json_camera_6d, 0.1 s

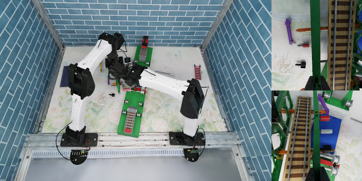R -22 -62 842, 1 -12 99, 99 -15 -3, 11. L -118 -120 916, 6 49 87, 99 -13 0, 12. Camera 890, 2 -49 -87
{"right": {"position": [-0.022, -0.062, 0.842], "rotation": [-0.151, -0.981, -0.120, 0.989, -0.148, -0.032], "gripper": 0.011}, "left": {"position": [-0.118, -0.120, 0.916], "rotation": [-0.114, -0.862, 0.494, 0.992, -0.128, 0.005], "gripper": 0.012}}

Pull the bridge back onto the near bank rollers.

{"right": {"position": [-0.024, -0.062, 0.826], "rotation": [-0.120, -0.973, -0.195, 0.992, -0.123, 0.006], "gripper": 0.000}, "left": {"position": [-0.116, -0.126, 0.901], "rotation": [-0.111, -0.896, 0.430, 0.992, -0.123, -0.001], "gripper": 0.000}}
